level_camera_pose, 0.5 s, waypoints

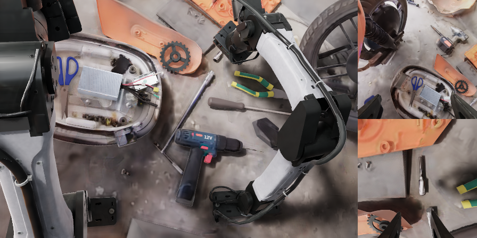R 306 796 399, 2 97 25, 75 16 -64, 37. L -131 459 264, -20 70 68, 93 -7 35, 91. Camera 884, 21 95 22, 98 -21 0
R577699350502597525575516436037 L467615316480570568593493535091

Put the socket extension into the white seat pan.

R578700350503597524574514435036 L467615316480570568593493535092
